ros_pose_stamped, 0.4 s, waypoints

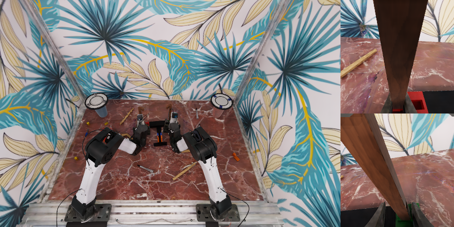R 526 -73 46, 95 19 -24, 13 -96 -23, 39. L 503 104 48, 96 9 -28, 9 -100 0, 14. Camera -110 -60 911, 63 -2 -78, 0 -100 2
right_pose: {position: {x: 0.5256, y: -0.0729, z: 0.0462}, orientation: {x: -0.788, y: 0.016, z: -0.601, w: 0.132}}
right_gripper: {position: 0.0394}
left_pose: {position: {x: 0.5030, y: 0.1044, z: 0.0478}, orientation: {x: -0.799, y: -0.038, z: -0.600, w: 0.027}}
left_gripper: {position: 0.0138}

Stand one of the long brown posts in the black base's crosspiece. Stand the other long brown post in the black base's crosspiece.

right_pose: {position: {x: 0.5254, y: -0.0685, z: 0.0473}, orientation: {x: -0.789, y: 0.018, z: -0.600, w: 0.130}}
right_gripper: {position: 0.0395}
left_pose: {position: {x: 0.5030, y: 0.1044, z: 0.0478}, orientation: {x: -0.799, y: -0.039, z: -0.600, w: 0.027}}
left_gripper: {position: 0.0000}
